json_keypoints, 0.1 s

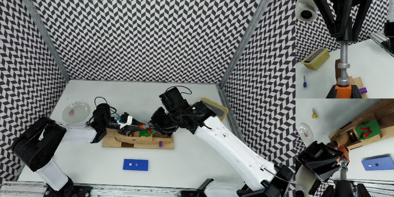R 230 -65 246, 28 52 -81, -44 -68 -59, 31. L 254 -17 186, -7 -100 -4, -95 8 -30, 18. Camera -110 -51 817, 65 2 -76, 4 -100 1
{"right": {"points": [196.2, -127.9, 342.8, 240.8, -48.4, 260.8, 218.6, -82.6, 231.1]}, "left": {"points": [263.0, 103.0, 191.4, 236.2, -15.0, 180.7, 272.0, -18.1, 192.1]}}

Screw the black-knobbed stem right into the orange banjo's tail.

{"right": {"points": [196.6, -128.0, 345.2, 228.9, -43.8, 262.0, 234.4, -87.2, 235.8]}, "left": {"points": [263.0, 103.0, 191.4, 244.8, -15.8, 183.4, 263.8, -17.4, 189.4]}}
